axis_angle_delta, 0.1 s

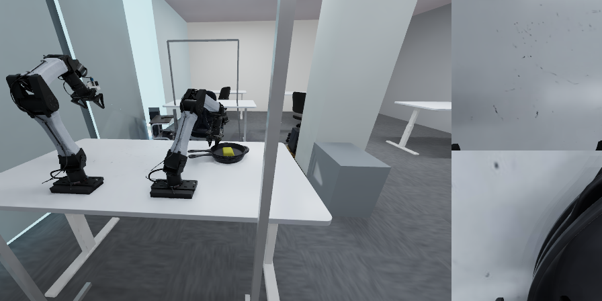R 400 -352 61, 5 19 -98, -31 -93 -20, 39. L 275 279 328, 49 0 -87, 0 -100 0, 95. Camera -650 -505 487, 92 6 -40, 7 -100 0

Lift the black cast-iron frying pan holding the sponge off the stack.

right position: -0.2 -0.1 -1.5; rotation: -0.40 0.05 0.92 0.3; gripper: 3.8
